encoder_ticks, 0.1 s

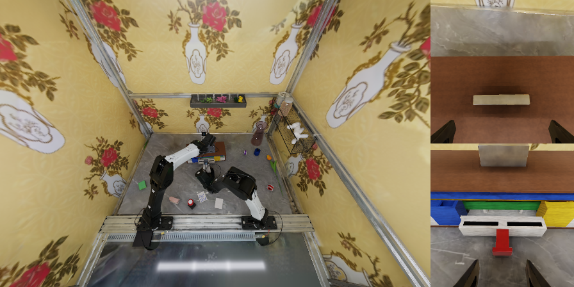R joints 57 120 54 28 44 29, 350 14 43, 90 9 -43, 9 -100 -1, 49. L joints -39 125 106 -40 -25 -36, 465 24 137, 64 4 -76, 8 -100 1, 94. Camera -134 -53 893, 65 0 -76, 0 -100 -1
2695,3409,2658,2367,2554,2376,49,1606,3470,3255,1591,1758,1639,94

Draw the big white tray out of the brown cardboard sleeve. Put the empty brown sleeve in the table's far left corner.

2698,3416,2666,2360,2567,2380,48,1603,3474,3261,1582,1756,1634,94
